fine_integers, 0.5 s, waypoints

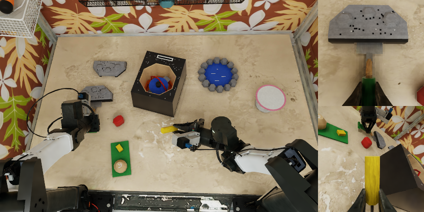R 254 -14 93, 36 88 -32, 78 -10 62, 19. L 318 321 26, 57 3 -82, 6 -100 0, 20. Camera 3 0 866, 40 6 -91, 3 -100 -5
25390,-1389,9298,-13728,-19070,-16461,1950,31751,32126,2568,-29822,-852,-9316,1998

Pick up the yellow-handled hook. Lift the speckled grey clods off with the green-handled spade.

25390,-1388,9299,-13722,-19070,-16466,0,31462,32128,2229,-29850,-870,-9205,5162
